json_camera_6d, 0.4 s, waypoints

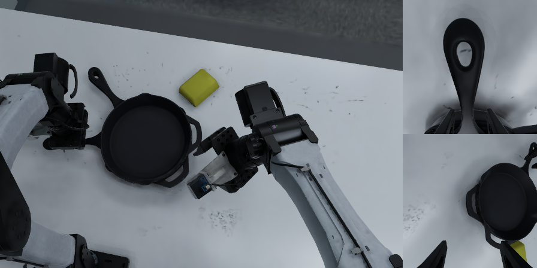R 13 67 690, -58 29 77, -52 -85 -8, 66. L -288 11 800, 0 36 93, -3 -93 36, 39. Camera 811, 0 -36 -93
{"right": {"position": [0.013, 0.067, 0.690], "rotation": [-0.627, 0.447, -0.638, -0.525, -0.848, -0.078], "gripper": 0.066}, "left": {"position": [-0.288, 0.011, 0.800], "rotation": [-0.999, 0.031, -0.009, -0.032, -0.933, 0.358], "gripper": 0.039}}

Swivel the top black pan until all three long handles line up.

{"right": {"position": [0.013, 0.062, 0.681], "rotation": [-0.624, 0.454, -0.636, -0.518, -0.850, -0.099], "gripper": 0.066}, "left": {"position": [-0.285, 0.013, 0.797], "rotation": [-0.998, 0.059, 0.004, -0.053, -0.929, 0.365], "gripper": 0.038}}
